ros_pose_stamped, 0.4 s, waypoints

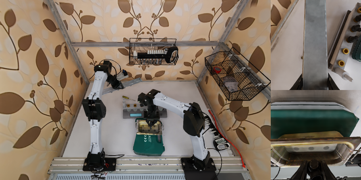R 224 -24 116, -27 0 -96, -6 -100 2, 26. L 482 186 223, 22 -52 -82, -91 -42 3, 38. Camera -144 71 879, 67 1 -75, 0 -100 -1
right_pose: {position: {x: 0.2238, y: -0.0245, z: 0.1160}, orientation: {x: 0.990, y: -0.031, z: -0.136, w: 0.005}}
right_gripper: {position: 0.0263}
left_pose: {position: {x: 0.4820, y: 0.1859, z: 0.2228}, orientation: {x: 0.806, y: -0.512, z: 0.243, w: 0.170}}
left_gripper: {position: 0.0376}

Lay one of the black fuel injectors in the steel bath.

right_pose: {position: {x: 0.2236, y: -0.0235, z: 0.0863}, orientation: {x: 0.990, y: -0.021, z: -0.141, w: 0.001}}
right_gripper: {position: 0.0000}
left_pose: {position: {x: 0.4821, y: 0.1856, z: 0.2228}, orientation: {x: 0.807, y: -0.511, z: 0.243, w: 0.170}}
left_gripper: {position: 0.0000}
